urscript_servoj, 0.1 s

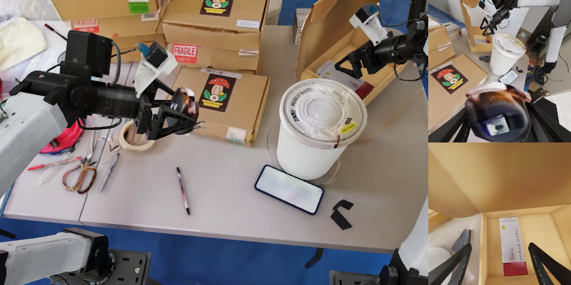R joints -6 127 107 -39 -35 -39, 547 -261 139, 49 53 -70, 70 -72 -5, 93. L joints -9 71 60 -43 52 28, 268 125 253, 24 -84 -49, -87 -41 28, 81. Camera -75 0 718, 51 10 -86, 10 -99 -6
servoj([-0.1048, 2.2105, 1.8753, -0.6892, -0.6044, -0.6849]) # right
rq_move(3) # right
servoj([-0.1484, 1.2353, 1.0503, -0.7469, 0.9156, 0.4918]) # left
rq_move(37) # left

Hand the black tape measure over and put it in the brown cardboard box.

servoj([-0.1117, 2.0524, 1.7780, -0.7380, -0.6613, -0.5005]) # right
rq_move(0) # right
servoj([-0.1693, 1.1903, 1.0397, -0.5326, 0.9790, 0.3327]) # left
rq_move(64) # left
